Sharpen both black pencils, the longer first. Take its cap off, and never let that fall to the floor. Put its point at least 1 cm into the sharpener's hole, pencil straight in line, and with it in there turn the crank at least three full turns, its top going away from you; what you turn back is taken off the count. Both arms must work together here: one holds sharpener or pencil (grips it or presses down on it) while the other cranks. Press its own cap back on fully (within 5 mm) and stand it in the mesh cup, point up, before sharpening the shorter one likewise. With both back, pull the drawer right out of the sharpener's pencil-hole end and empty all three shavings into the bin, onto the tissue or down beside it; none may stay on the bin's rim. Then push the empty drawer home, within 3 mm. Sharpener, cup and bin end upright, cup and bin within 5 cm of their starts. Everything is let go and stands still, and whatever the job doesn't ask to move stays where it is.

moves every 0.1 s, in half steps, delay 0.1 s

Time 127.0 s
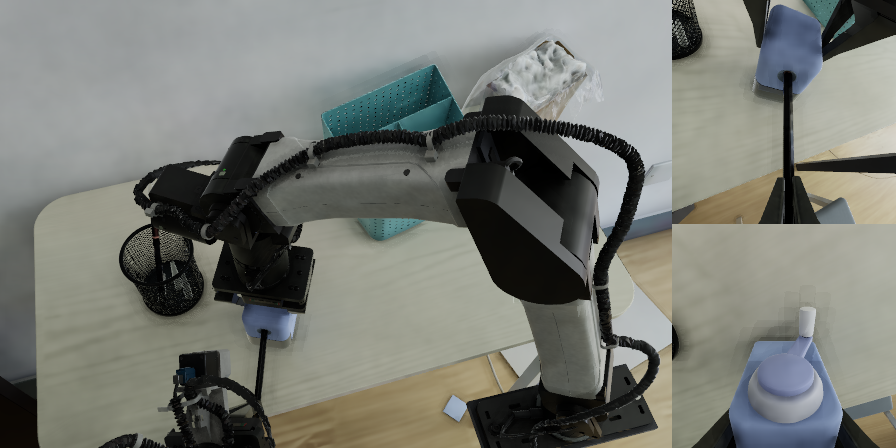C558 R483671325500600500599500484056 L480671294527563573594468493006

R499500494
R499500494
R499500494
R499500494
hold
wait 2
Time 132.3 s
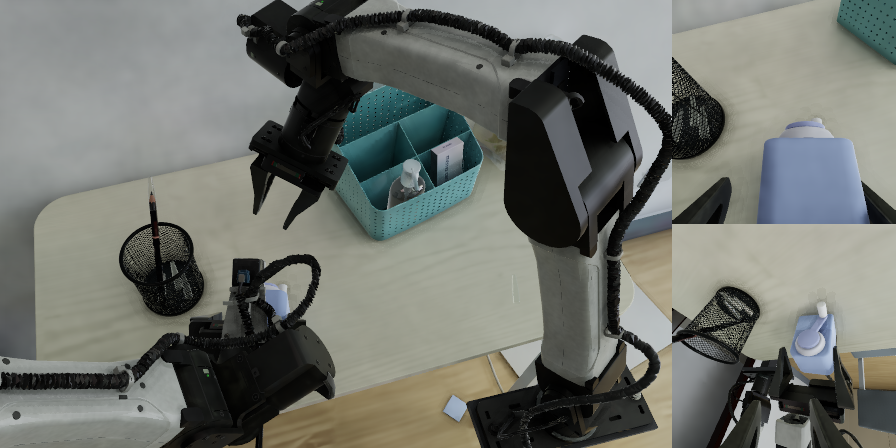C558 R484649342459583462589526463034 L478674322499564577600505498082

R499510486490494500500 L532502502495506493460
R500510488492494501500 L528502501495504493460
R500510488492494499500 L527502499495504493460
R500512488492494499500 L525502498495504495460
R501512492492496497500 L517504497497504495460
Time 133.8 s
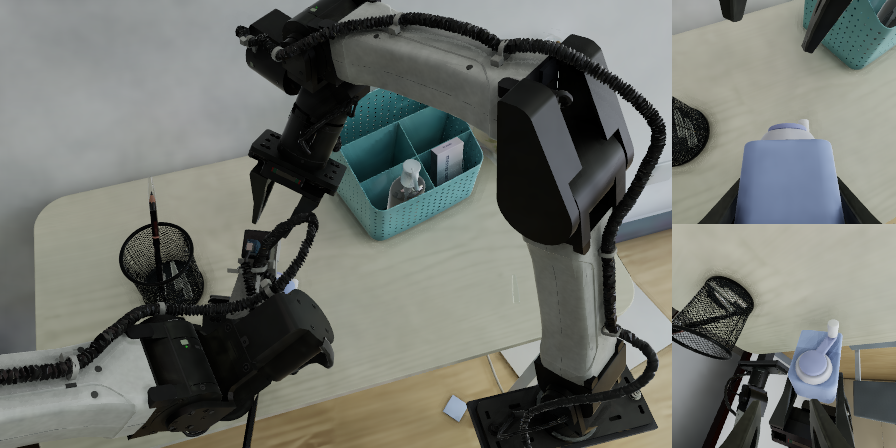C558 R484650340460581457590525464034 L484664321511571570599498486057

L471460482485520514490
L472458485488518510490
L478452488493514507490
L479456490495512505490
L481460492495510503490
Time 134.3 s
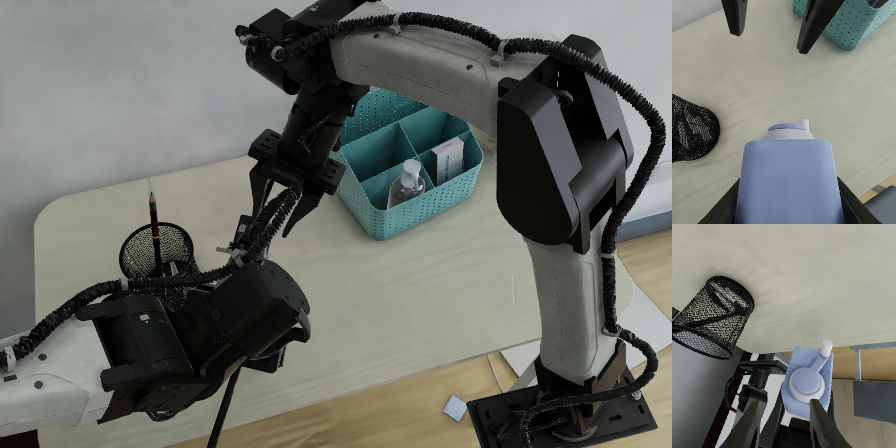C558 R483650340460581457590525464034 L481658318515579560597501474057

L479460494497508504490
L479458494498508502490
L481454494498508502490
L482458499
L486464499
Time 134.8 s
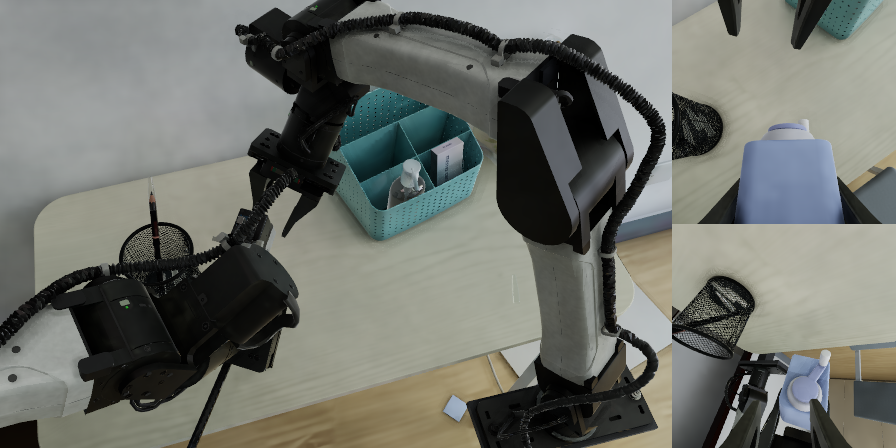C558 R483650340460581457590525464034 L479656317517582554595501469057

L486470499
L486472501
L487470502506500499490
L487470504507500497490
L489472504507498497490
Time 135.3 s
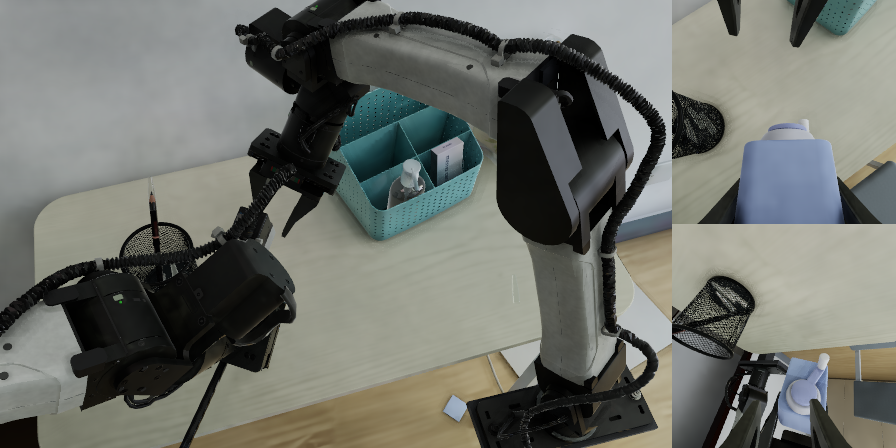C558 R483650340460581457590525464034 L479655316517583553594501467057

L493482505
L495494503
L495500503
L495502503
L497500504
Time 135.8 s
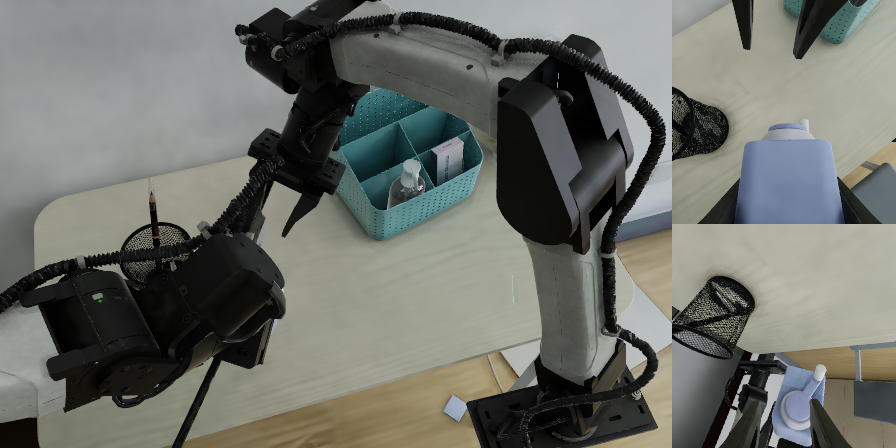C558 R483650340460581457590525464034 L478652316519582554594500467057

L497500504
hold
hold
hold
hold
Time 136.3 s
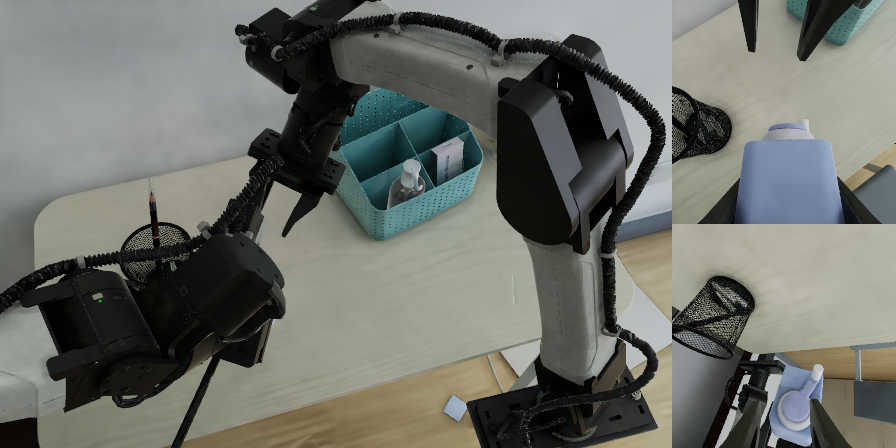C558 R483650340460581457590525464034 L478651317518582555595501468057

hold
R502524490
R504548480500498500500
R508576469
R506576469
R500556480507500507500
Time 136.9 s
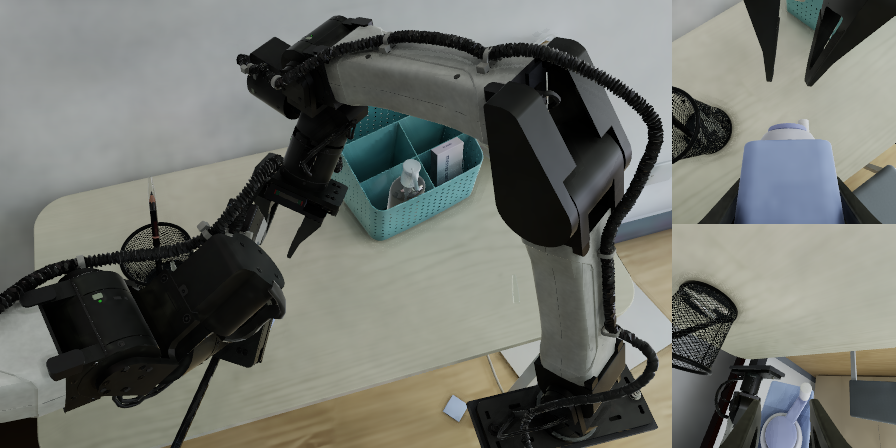C558 R485657337463581454591521465034 L478651317518582555595501468057

R490534486512500512500
R488520486512500514500
R490508486510500512500
R488494486510502512500
R488486486508502510500
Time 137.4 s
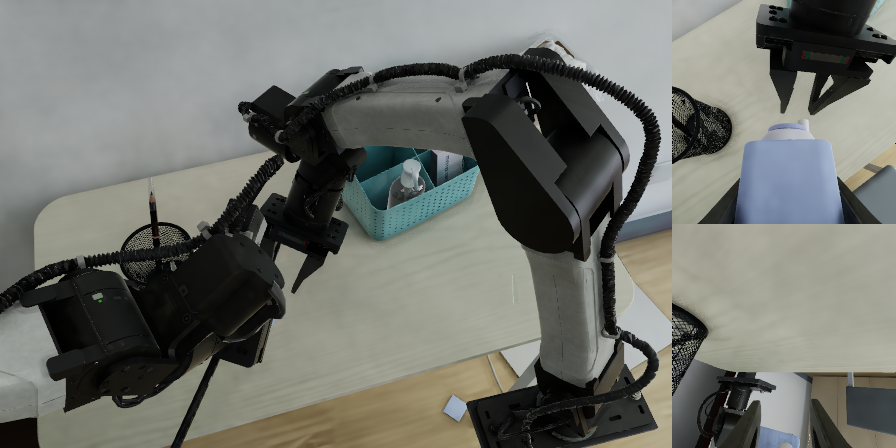C558 R485669331465581453592520466034 L478651317518582555595501468057

R491482482508502510500
R492482486507502507500
R496484487507504507500
R496484487505504507500
R497484485505502507500
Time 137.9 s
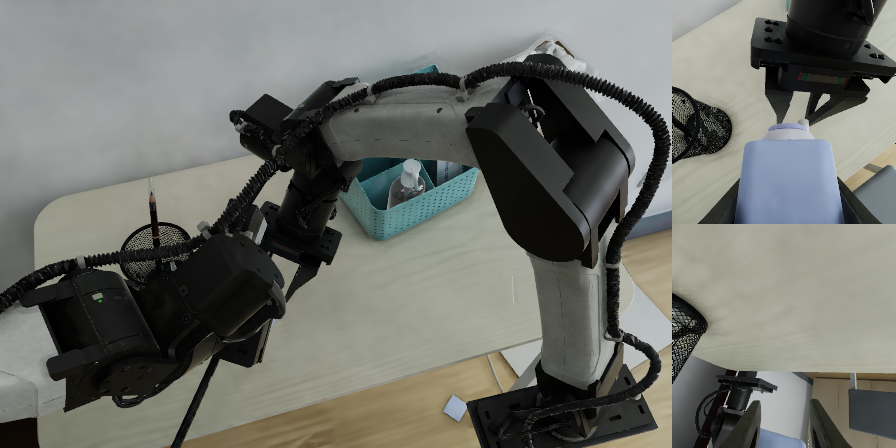C558 R483669328463581454591522466034 L478651317518582555595501468057

R497484485505502507500
R498484489505502507500
R501484494505502507500
R502484500507502507495
R502484500507502507495
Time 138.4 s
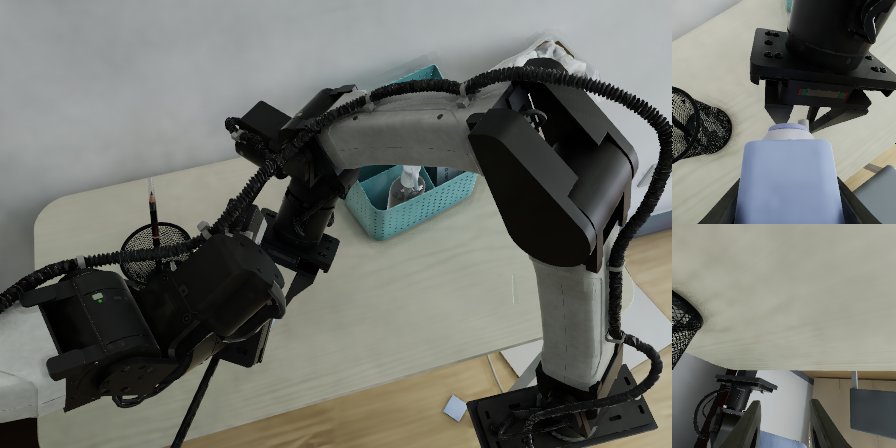C558 R482670326463581454591522466033 L478651317518582555595501468057

R504484499505502507495
R504484499505502507495
R502486500505502505495
R500492502503500505495
R500500502502500500495
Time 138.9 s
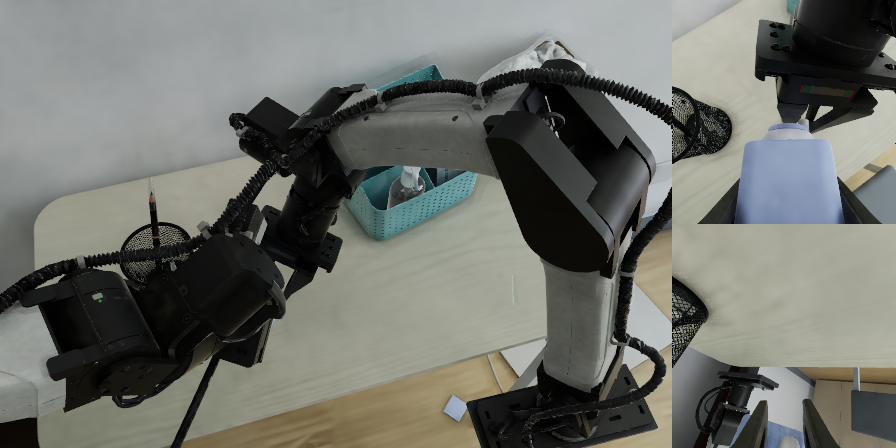C558 R483667326461581456590525466024 L478651317518582555595501468057

R502504500500500500495
R502504500500500500495
R502502500500500500495
hold
hold
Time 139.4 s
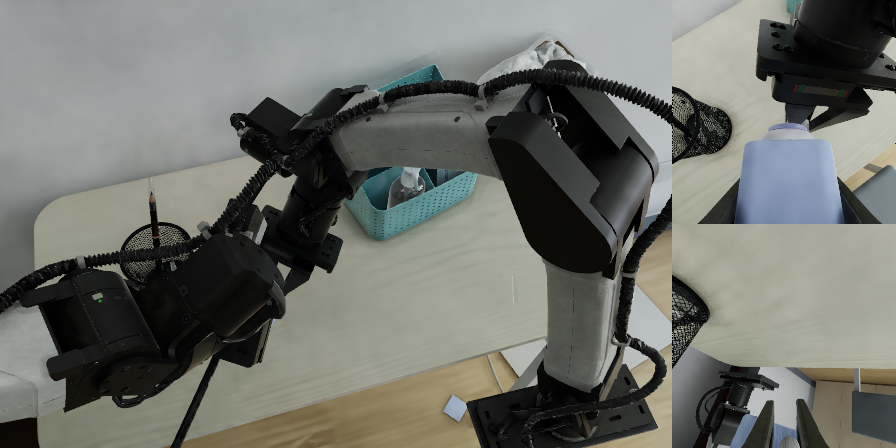C558 R483668325460581456590526466015 L478651317518582555595501468057

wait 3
R500500502500500500495
R500500502500500500495
R500500502500500500495
R500500500500500500495
R500500500500500500495
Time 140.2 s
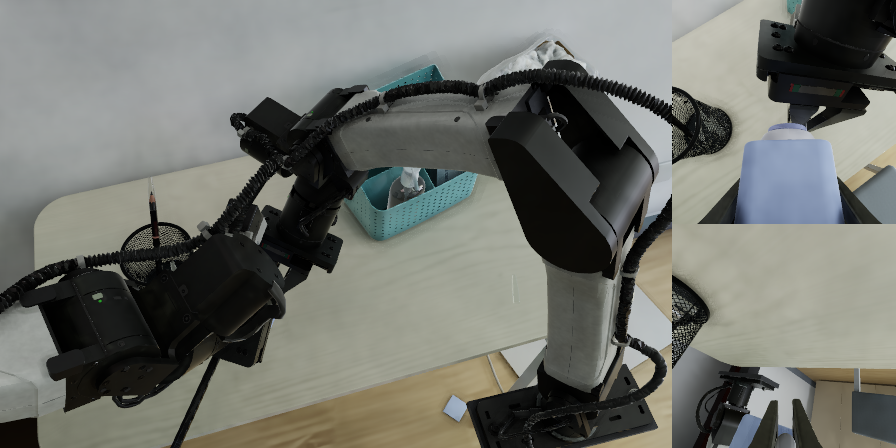C558 R483668326460581456590526466010 L478651317518582555595501468057

R500500500500500500495
R500500500500500500509
hold
hold
hold
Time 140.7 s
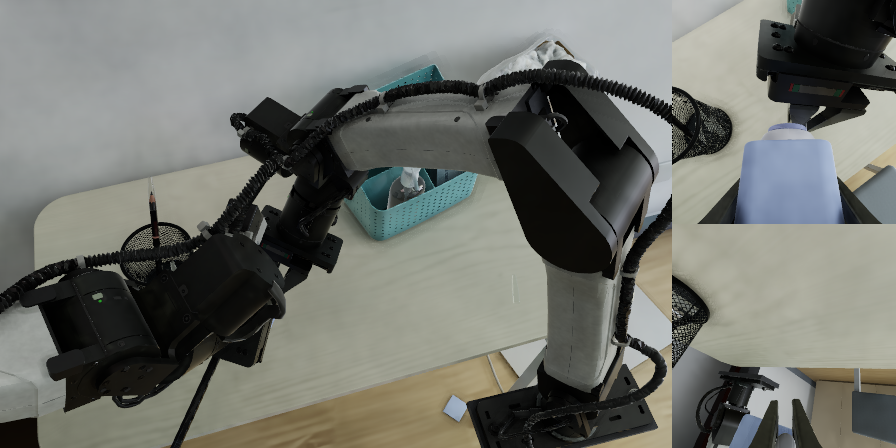C558 R483668326460581456590526466010 L478651317518582555595501468057

R517492495
R536486490
R553468487
R562450485 L496502499
R553430487496494497500 L484508497499498508490
R544416484492492499500 L479512494496498511490
R520406489492492501500 L473518491495498513490
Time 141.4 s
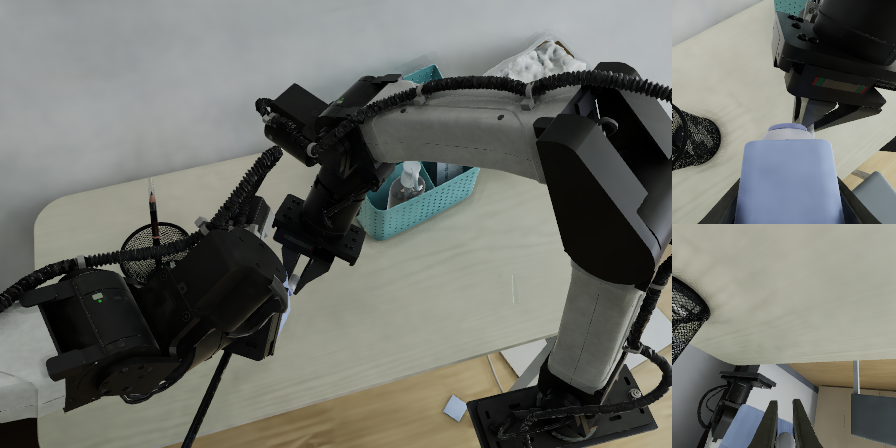C558 R490663327460583460590526464011 L481649318523579557594496467057

R500400500493492503500 L477516490494498513490
R477404506495494507509 L482516489494500511490
R459416511493496507500 L492514488493502505490
R443446514491496504500 L502510490494504501490
R437476513488496498500 L506508491494504499490
